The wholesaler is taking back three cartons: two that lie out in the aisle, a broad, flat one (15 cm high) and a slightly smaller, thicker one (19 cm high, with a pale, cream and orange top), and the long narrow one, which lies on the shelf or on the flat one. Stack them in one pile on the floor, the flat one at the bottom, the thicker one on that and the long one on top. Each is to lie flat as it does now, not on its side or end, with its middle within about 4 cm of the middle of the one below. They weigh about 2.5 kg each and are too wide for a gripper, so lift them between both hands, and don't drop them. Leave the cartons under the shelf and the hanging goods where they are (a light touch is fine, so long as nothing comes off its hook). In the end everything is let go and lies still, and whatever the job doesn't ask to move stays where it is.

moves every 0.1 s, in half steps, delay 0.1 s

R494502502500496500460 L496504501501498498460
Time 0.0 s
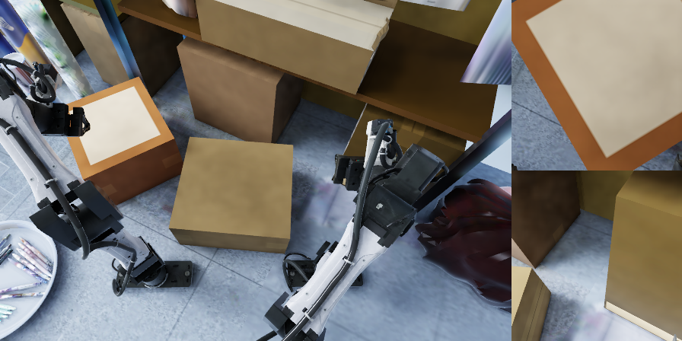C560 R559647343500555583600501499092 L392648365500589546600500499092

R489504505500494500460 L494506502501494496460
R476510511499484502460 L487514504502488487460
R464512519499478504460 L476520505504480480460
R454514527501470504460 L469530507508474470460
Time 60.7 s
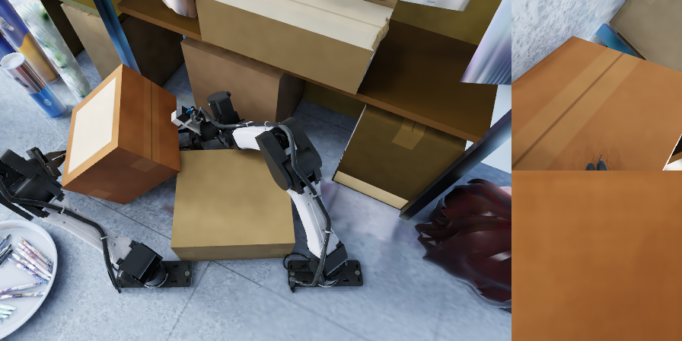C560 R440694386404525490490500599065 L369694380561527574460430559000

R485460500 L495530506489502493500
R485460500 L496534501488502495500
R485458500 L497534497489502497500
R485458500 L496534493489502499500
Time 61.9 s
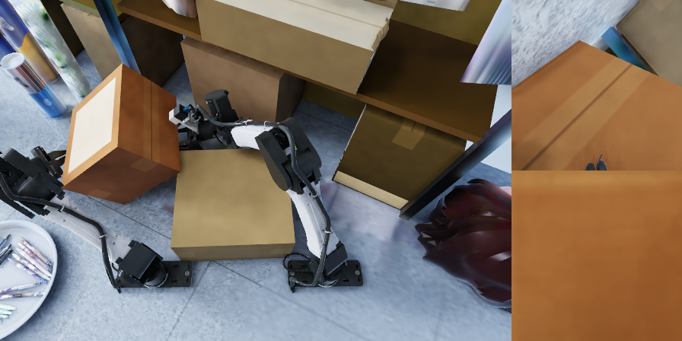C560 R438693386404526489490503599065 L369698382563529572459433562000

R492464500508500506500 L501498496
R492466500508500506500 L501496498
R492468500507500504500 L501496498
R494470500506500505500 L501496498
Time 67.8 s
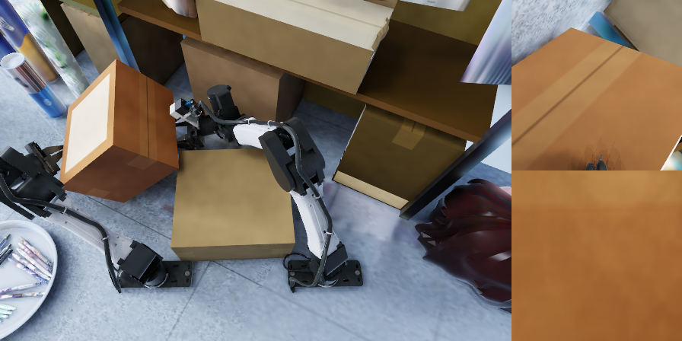C560 R439685386403520489489499599065 L372688380561527575457432559000

R477406444507484517500 L532426522515496487500
R475408447509484516500 L530430524515496487500
R473412447509484514500 L529432525517496486500
R472414448509482514500 L527432525517496488500
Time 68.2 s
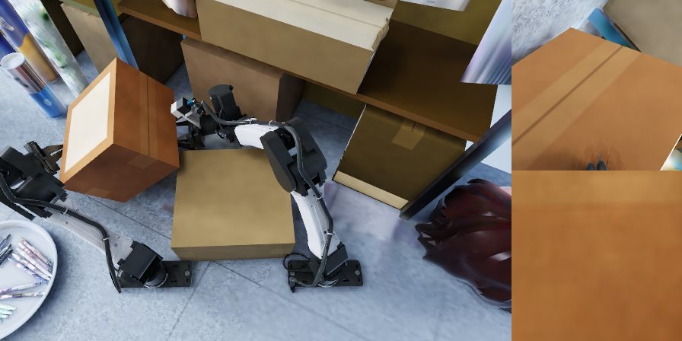C560 R440684386402519489489500599065 L372687379561527575457432559000

R472412450510484514500 L527432525517496488500
R472412450511484515500 L527432525515496489500
R472414450511484515500 L527432525515496489500
R472414448510484514500 L527432525515496489500
R472414448510484514500 L527432525517496488500
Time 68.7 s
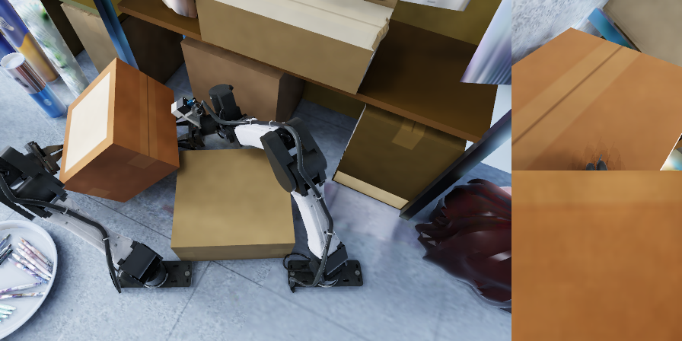C560 R440684385402519489489500599065 L372687379561526575456432559000

R472412448509484514500 L527434525515496489500
R472410448509484514500 L528436523514498490500
R477404446507486515500 L531430520514496490500
R482398443507486517500 L536426514512496490500
R488392441506486519500 L541420510512496490500
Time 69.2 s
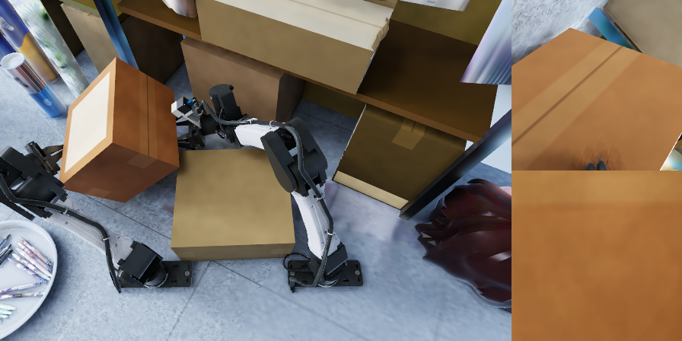C560 R441683385402519489489501599065 L373686379561526575455434560000

R491388442506486521500 L545416509512498492500
R494388441506486519500 L548416506510498493500
R496390440503486518500 L549418504510498491500
R496396439503486518500 L549418504510498491500
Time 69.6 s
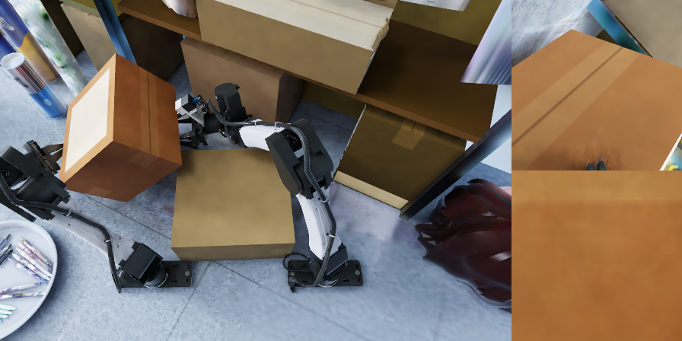C560 R443678383402514490490500599065 L376682377560527575455433560000

R495404443505486517500 L550416506510498491500
R496416445505488515500 L550414506512498490500
R498420446507488515500 L552416505512498492500
R499422448507488515500 L552416505512498492500
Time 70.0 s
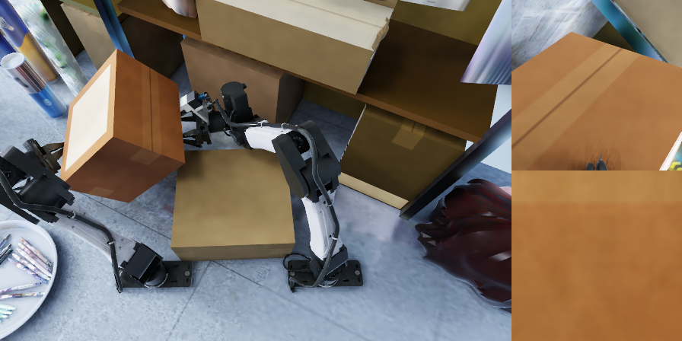C560 R447672381401509489489500599065 L379677375560528575456433560000

R497424451509490514500 L552416507514498491500
R497428451508490512500 L554416506514498490500
R497430451510492512500 L554418506514498490500
R498434453510492512500 L557418508514498490500
